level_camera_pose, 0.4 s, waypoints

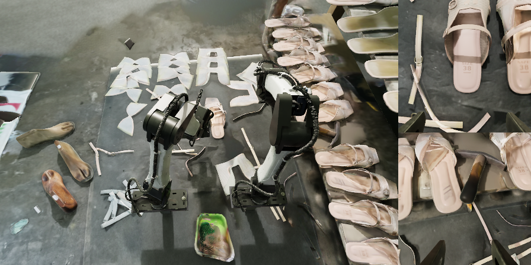R 360 737 482, 74 67 -6, -8 -1 -100, 49. L -24 930 510, -4 87 49, 100 1 7, 84. Camera 1056, 0 88 47, 100 0 0
R590684371574567494492499400049 L494733377496587549600501507084

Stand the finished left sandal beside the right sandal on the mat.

R590684371574567494492499400050 L494732377496587549600501507084
